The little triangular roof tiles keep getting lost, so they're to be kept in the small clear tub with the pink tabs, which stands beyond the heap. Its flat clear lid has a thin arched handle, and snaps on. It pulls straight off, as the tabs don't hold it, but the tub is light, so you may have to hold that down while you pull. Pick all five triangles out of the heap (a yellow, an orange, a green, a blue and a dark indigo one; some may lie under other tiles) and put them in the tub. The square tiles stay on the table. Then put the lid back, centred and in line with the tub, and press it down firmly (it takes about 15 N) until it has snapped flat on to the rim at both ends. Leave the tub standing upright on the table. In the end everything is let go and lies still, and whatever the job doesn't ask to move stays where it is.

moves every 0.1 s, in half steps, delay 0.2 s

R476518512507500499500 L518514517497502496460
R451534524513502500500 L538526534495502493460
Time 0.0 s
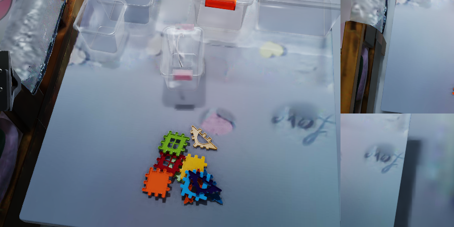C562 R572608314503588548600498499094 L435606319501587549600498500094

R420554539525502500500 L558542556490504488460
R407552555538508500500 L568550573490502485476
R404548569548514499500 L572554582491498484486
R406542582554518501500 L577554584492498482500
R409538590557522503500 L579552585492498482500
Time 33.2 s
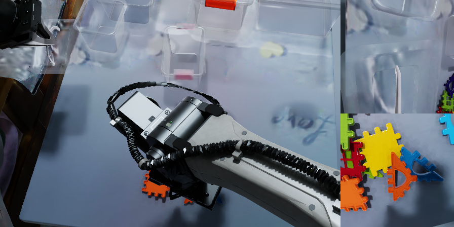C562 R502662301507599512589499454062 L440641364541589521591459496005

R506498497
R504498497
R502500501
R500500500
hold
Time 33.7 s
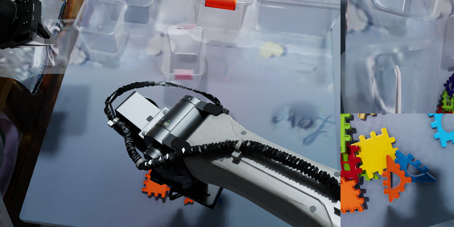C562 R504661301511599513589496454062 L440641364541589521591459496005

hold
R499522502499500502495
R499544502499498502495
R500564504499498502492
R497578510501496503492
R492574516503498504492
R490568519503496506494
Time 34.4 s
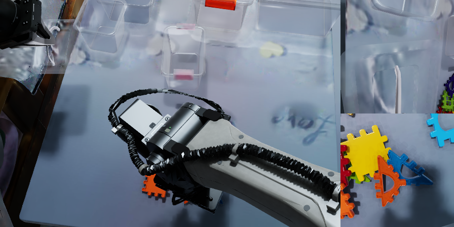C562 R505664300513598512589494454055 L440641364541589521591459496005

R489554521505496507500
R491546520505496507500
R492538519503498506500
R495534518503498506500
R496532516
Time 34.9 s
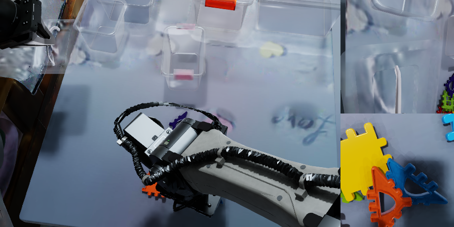C562 R505675300513598512589494455046 L440641364541589521591459496005

R498530512
R496524512
R497520510
R500518509
R500516509
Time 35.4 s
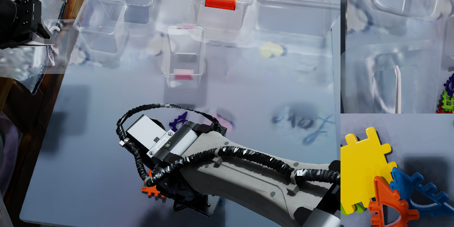C562 R505678301512599513589495455046 L440641364541589521591459496005

R501516507
R501516507
R500514504
R498508504
R495504502
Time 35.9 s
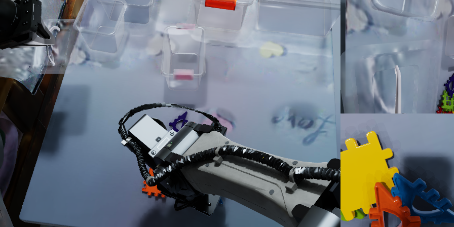C562 R505679302511599513589496455046 L440641364541589521591459496005

hold
hold
hold
hold
R499500497498500499495
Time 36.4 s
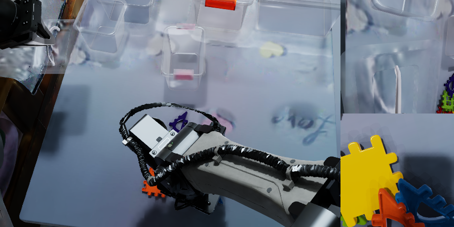C562 R505680303510598514590497456046 L440641364541589521591459496005

R501500498498500499495
R499500497498500499492
R499498497498500499492
R499496497500500500492
R501496498500500500492
R501496498500500500492
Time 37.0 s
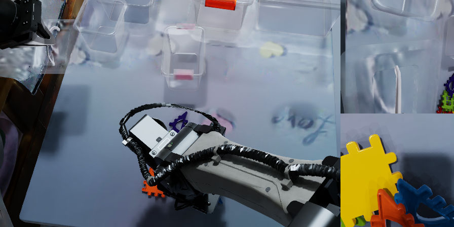C562 R505681303511599514590496456035 L440641364541589521591459496005

R501498498500500500492
R499498497500500500495
R501498498500500500495
R501498498500500500506
hold
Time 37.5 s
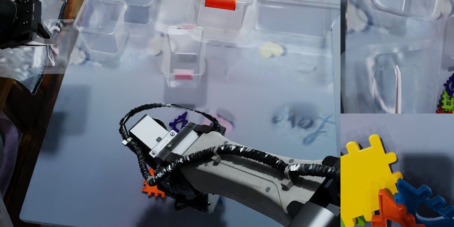C562 R505681303511599514590496456031 L440641364541589521591459496005

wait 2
R501484498
R501470498
R500450513500498500500
R496428529504496502500
R488406573511486506500
R493396603512480507500
R497396628515472506500
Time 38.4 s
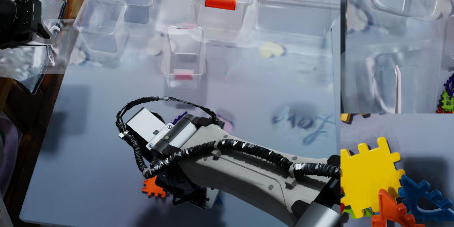C562 R504676305511599513590496457031 L440641364541589521591459496005

R499408633512468502500
R498440635509464496500
R495464636507462495500
R493484639506462497500
R492492646508462498500
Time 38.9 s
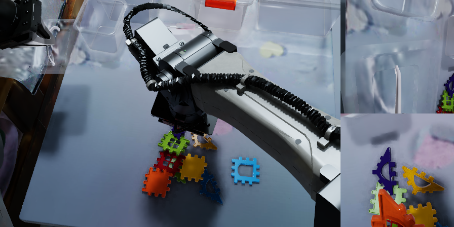C562 R501656332501597526595507468031 L440641364541589521591459496005

R490500642509464500500
R487506634509466500500
R490510604505472498500
R492510579504476500500
R498510538499482497500
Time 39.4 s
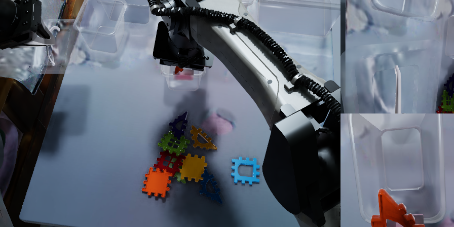C562 R499654362495594533599510486031 L440641364541589521591459496005

R500508513498488499500
R501508503496492498500
R500506504
R500506509
R499508511
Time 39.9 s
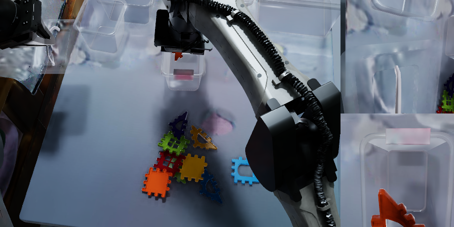C562 R499655368494594533599509494031 L440641364541589521591459496005

R499510511
R499506511
R498500508
R499496506
R499494502
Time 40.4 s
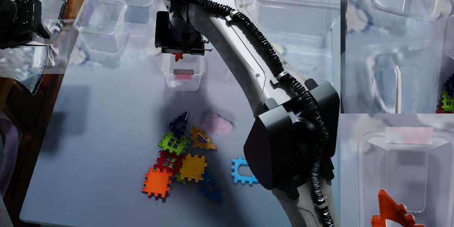C562 R499656368494595531600508495031 L440641364541589521591459496005

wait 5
R500528504498502499500
R501558507492504498500
R502578510488504496500
R500592513487506495500
R500584513488506496500
R501566507490504497500
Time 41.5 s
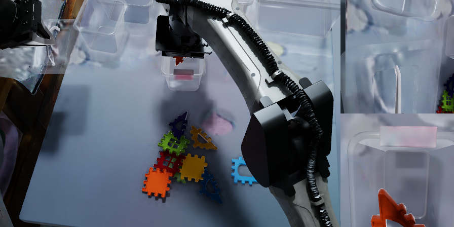C562 R500660369495595529600507495031 L440641364541589521591459496005

R503536499492504498500
R502514496
R503506495
R506510489495504497500
R505514487495504497500
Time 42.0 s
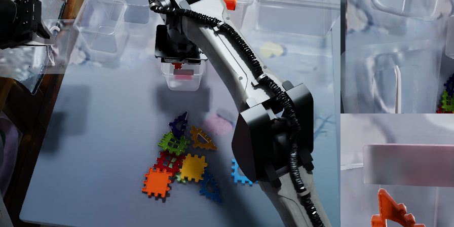C562 R499671373496596527600506494031 L440641364541589521591459496005

R507518488493504496500
R503508490
R498490499
R498494499
hold
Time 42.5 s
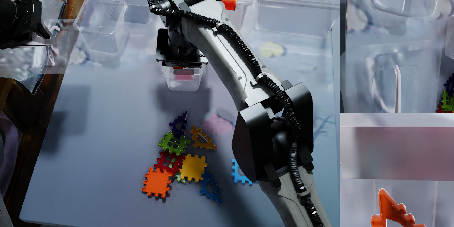C562 R499673371497597524600505493031 L440641364541589521591459496005

hold
hold
hold
hold
R499494502
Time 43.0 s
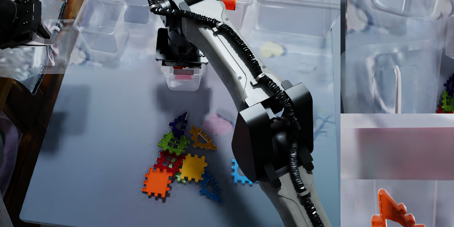C562 R499673371497597524600505492031 L440641364541589521591459496005

R499492502
R501494503
R501494503
R501494503502498501514
R499494502502498501511
R498460499506498501506
R498428495511498501500
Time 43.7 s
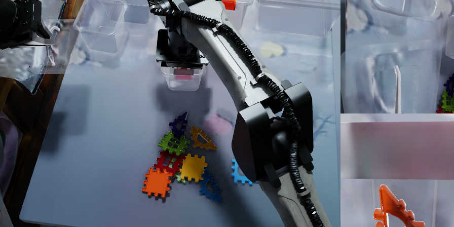C562 R499673371498597523600504492035 L440641364541589521591459496005

R500390491516500504500
R500358491520500504500
R503360472517496502500
R506380455510492498500
R514404431498490495500
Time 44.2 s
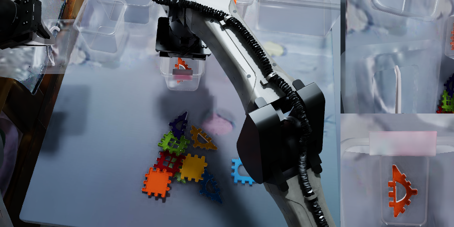C562 R499660371495595530599508492040 L440641364541589521591459496005

R514416428495488493500
R518440416491484491500
R519456406488480489500
R522488383483474489500
R519504376486468492500
